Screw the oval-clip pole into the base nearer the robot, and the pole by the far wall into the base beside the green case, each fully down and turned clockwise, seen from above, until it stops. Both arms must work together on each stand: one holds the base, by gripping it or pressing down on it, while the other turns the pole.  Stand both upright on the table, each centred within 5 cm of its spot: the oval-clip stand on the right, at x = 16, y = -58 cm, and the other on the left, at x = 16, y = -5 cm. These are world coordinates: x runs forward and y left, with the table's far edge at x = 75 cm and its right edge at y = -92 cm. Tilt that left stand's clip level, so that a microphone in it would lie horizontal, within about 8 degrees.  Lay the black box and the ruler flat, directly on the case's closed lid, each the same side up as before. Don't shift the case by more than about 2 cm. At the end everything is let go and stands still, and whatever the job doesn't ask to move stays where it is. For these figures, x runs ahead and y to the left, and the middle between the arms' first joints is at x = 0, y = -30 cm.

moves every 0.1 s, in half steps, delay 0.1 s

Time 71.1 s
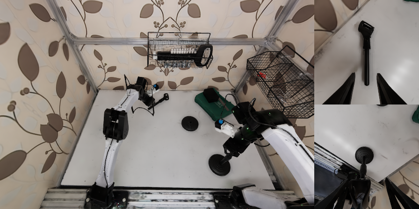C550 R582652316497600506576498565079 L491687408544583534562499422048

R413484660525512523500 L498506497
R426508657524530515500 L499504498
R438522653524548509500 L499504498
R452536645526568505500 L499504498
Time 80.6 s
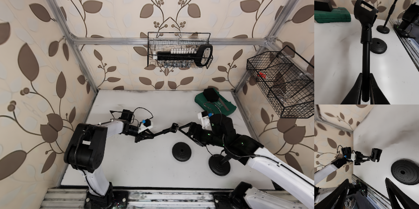C550 R531648328432555548562578498079 L495683339588547496502488401016

R452526539 L509422508524506482490
R446526541 L508428507522504483490
R446524544505502506500 L508442507517504487490
R453516544506502505500 L505464506511502491490
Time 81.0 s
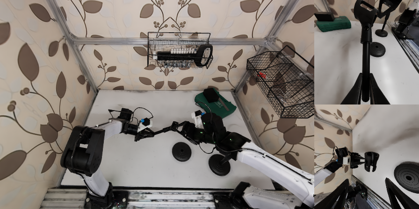C550 R524654332431557545563578497079 L496675339591541498500496400016

R459510542508504507500 L502484506505500496490
R472496532509504506500 L500498503
R479486526509504506500
R487482520506502505500
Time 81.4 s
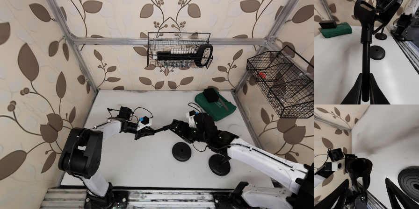C550 R521657335431556546562578497079 L496673340592539499499499400016

R488486517506502505500
R489488516505502504500
R489488516505502504500
R491490514
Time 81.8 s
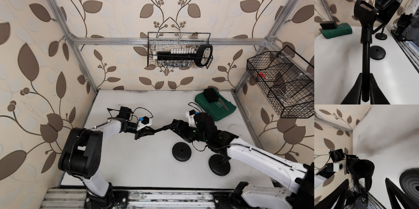C550 R520657336431555547561579498079 L496673340592539499499499400016

R493490510
R495490506
R497494502 L499504498
hold
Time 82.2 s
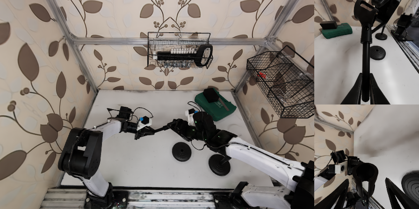C550 R519656337430554548561580499079 L496673340592539499499499400016

hold
L499504498
L499504498
R502500506501500494472 L500504500
R503498513500500490472 L499504498
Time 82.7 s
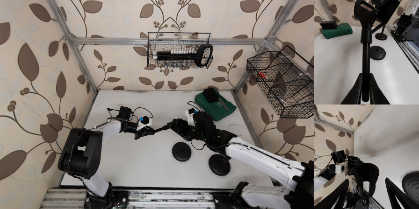C550 R519655338431553548561580499066 L496672340592539499499499400016

R504500512500500490486
R506508505500500490500
R510516497498498491460
R510514497498498491460
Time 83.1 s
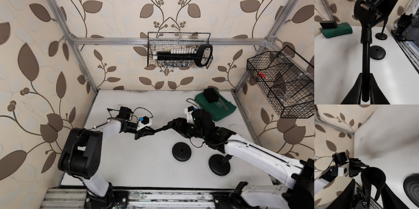C550 R519655340433556550563578498033 L496672340592539499500499400016

R502506496500496497468 L502504499
R502504496500496497468 L502504499
R502504496500496497468 L502504499
R503504498495490496490 L500504500
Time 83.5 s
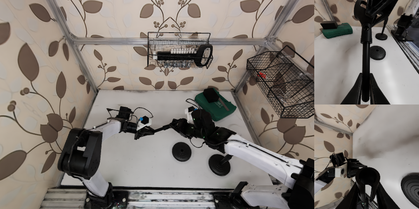C550 R519655340433556550563578498033 L496672340592539499500499400016

R502504499489484496490
R499504498482472496490 L500504500
R499506498476466498490 L500504500
R499506496473462498490 L500504500
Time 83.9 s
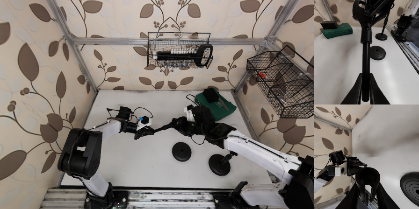C550 R519655341429559538564577498033 L495672340592539500500498400016

R500506493472462499490 L498504501
R500506490470462500490 L500504500
R500506490470462500490 L500504500
R501506489472466499490
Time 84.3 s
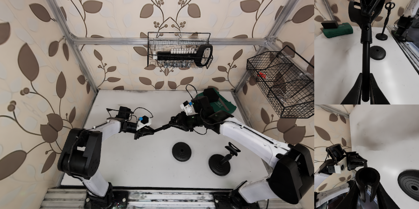C550 R518655342424563516564577500033 L495672340592539500501498400015

R503504488474470499490
R503504485482480499490
R505504484487488500490
R505504484493494500490
